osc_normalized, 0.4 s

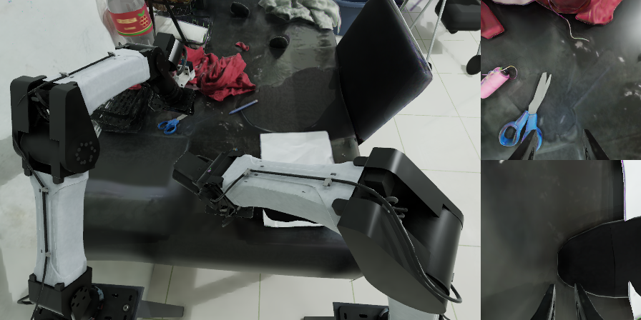R 237 17 36, 28 -5 -96, -7 -100 3, 22. L 520 194 65, 31 -8 -95, -26 -97 0, 45. Camera 3 -30 615, 53 6 -84, 7 -100 -3

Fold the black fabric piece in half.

[-0.001, -0.004, -0.005, 0.000, 0.000, 0.000, 0.54, 0.000, 0.000, 0.000, 0.000, 0.000, 0.000, 0.03]
